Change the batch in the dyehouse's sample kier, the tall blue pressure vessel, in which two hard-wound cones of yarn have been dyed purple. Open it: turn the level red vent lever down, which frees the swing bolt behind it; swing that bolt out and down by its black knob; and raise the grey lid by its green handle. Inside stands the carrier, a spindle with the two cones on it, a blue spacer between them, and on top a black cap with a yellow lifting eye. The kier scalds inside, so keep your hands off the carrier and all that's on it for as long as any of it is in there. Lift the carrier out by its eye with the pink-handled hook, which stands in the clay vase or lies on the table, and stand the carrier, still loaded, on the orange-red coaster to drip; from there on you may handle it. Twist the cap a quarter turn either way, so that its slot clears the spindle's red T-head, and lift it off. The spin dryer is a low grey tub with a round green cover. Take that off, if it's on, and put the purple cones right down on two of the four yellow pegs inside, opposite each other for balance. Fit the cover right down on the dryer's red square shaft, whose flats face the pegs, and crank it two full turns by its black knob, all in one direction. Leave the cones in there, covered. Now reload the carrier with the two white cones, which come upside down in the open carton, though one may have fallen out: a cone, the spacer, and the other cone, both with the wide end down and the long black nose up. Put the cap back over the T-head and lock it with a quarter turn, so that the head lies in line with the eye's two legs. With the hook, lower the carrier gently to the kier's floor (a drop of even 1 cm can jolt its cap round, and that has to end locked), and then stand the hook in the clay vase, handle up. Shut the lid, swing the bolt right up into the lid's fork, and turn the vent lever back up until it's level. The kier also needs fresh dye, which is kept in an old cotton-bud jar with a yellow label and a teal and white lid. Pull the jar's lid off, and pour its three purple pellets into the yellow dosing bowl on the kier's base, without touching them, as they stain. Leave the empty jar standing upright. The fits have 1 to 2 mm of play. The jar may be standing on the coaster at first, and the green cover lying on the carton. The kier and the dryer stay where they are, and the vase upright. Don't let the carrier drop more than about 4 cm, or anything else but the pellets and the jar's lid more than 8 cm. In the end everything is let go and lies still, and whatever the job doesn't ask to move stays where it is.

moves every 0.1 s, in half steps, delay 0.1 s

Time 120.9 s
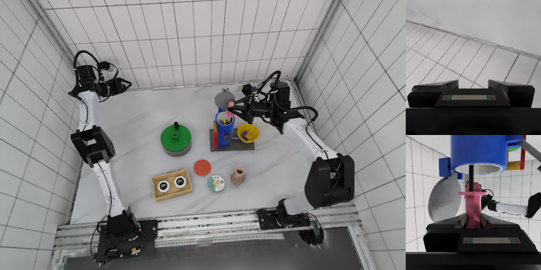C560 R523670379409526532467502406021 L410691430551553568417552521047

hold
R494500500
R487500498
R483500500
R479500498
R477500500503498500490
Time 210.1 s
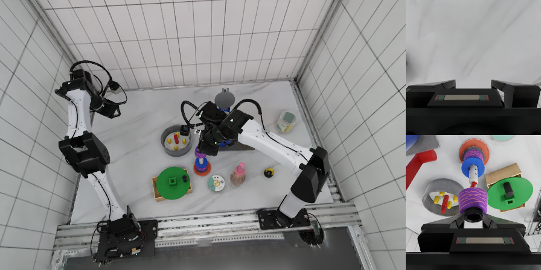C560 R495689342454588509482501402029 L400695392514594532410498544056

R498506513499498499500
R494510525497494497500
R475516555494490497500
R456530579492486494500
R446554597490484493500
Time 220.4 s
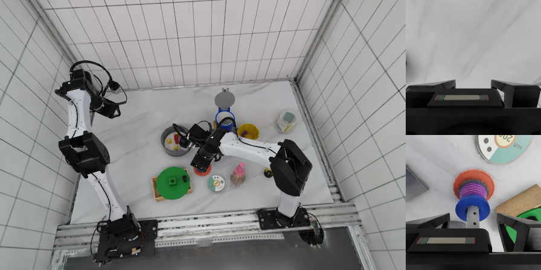C560 R496719342474596513457501410073 L400695392514594532410498544056

R499506501
R501508499499500499500
R506510497
R506508497
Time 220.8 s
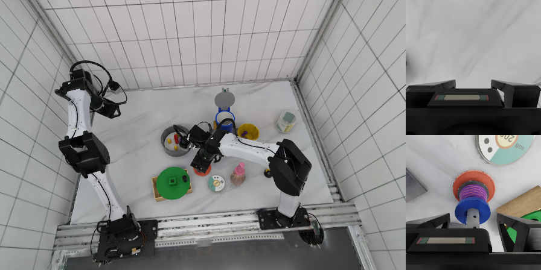C560 R496721342474596513457501410073 L400695392514594532410498544056

R504506499
hold
R497496503
hold
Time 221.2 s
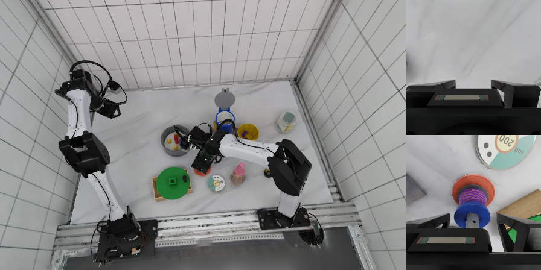C560 R497722341475596513457501410073 L400695392514594532410498544056

hold
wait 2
R500498500500500500476
R500498500500500500476
R499498501500500500487
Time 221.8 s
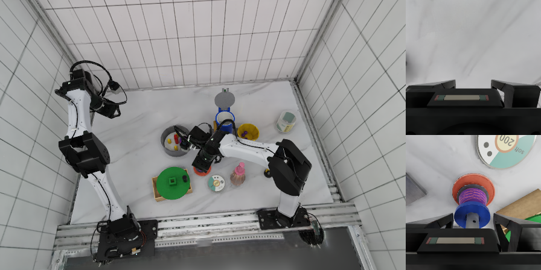C560 R497722341475596513457501410058 L400695392514594532410498544056

hold
hold
hold
R500498500500500500506
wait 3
R503480497
R507462496497500497500
R510442493
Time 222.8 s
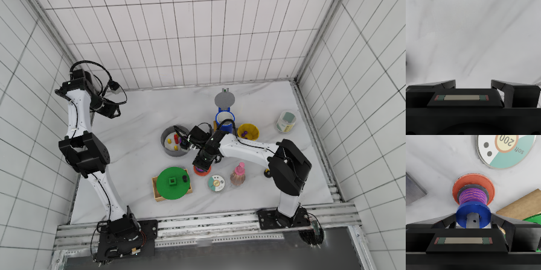C560 R497721341475596513457501410053 L400695392514594532410498544056

R514428489
R520420486497500497500
R520410486
R520404486
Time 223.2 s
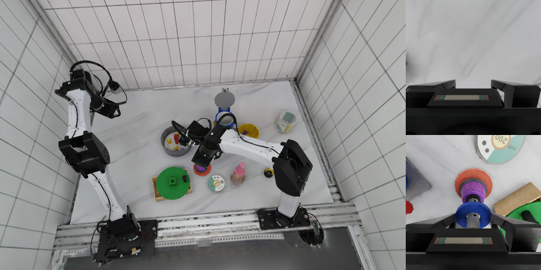C560 R497712341476596512457501410053 L400695392514594532410498544056

R523406483497500497500
R543404486496510496500
R558400491496518493500
R589394489497532494500
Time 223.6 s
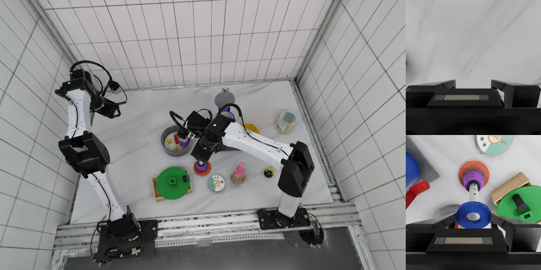C560 R497698341476596512456500410053 L400695392514594532410498544056

R616388485497546494500
R637392481499554496500
R643396481500556497500
R647416479499556496500
